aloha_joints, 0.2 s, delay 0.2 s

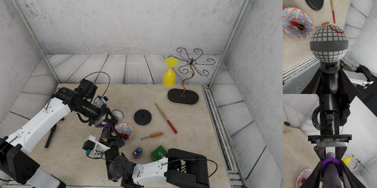R joints 82 100 48 73 64 -65, 209 72 280, 95 27 15, 8 -69 72, 45. L joints -25 91 90 -71 45 -36, 248 59 262, -10 -73 -68, 10 -69 72, 31. Camera -131 -80 895, 66 2 -75, 2 -100 -1
[-0.438, 1.597, 1.568, -1.239, 0.783, -0.627, 0.33, 1.429, 1.752, 0.832, 1.268, 1.110, -1.126, 0.47]

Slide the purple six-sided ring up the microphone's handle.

[-0.440, 1.591, 1.556, -1.200, 0.760, -0.646, 0.18, 1.434, 1.757, 0.837, 1.278, 1.114, -1.132, 0.32]
